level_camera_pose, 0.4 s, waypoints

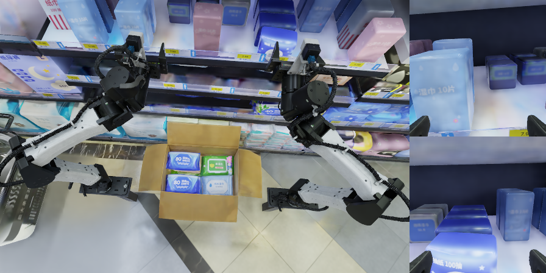R 255 458 465, 10 -21 97, 99 2 -10, 93. L -165 489 500, 10 -11 99, 99 6 -9, 93. Camera 966, 1 92 39, 100 -2 0
R564615366510479597599502490093 L459622375510489599599506491093

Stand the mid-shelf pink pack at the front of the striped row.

R562618368507482598600499493094 L472617375506482598600502495094
